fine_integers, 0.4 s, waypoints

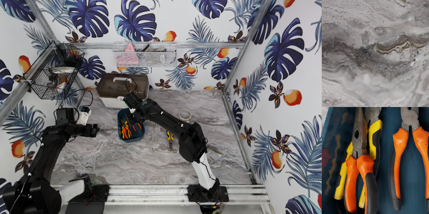R 346 93 165, 29 38 -88, 48 -85 -21, 38. L 295 327 160, 55 -9 -83, -16 -99 0, 83. Camera -119 -64 882, 62 0 -79, 0 -100 0
34556,9262,16489,-26967,-6364,-5485,3792,29503,32700,16001,29531,-2429,8908,8346

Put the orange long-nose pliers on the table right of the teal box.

33816,9859,15825,-26898,-6553,-5014,3718,29495,32698,15996,29511,-2426,8920,8298
